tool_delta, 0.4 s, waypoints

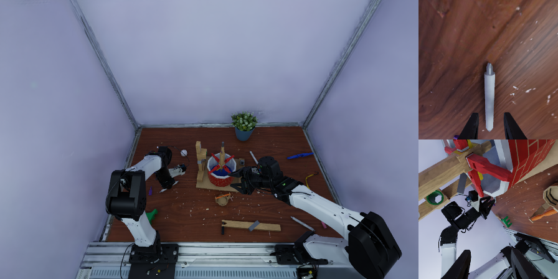R 81 713 356, -83 49 28, 21 74 -64, 49. L -238 863 406, 0 100 -1, 57 -1 -82, 31. Camera 895, -2 77 64, 100 3 0

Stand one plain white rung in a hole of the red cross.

R500500500500500500501 L502500521501501500499
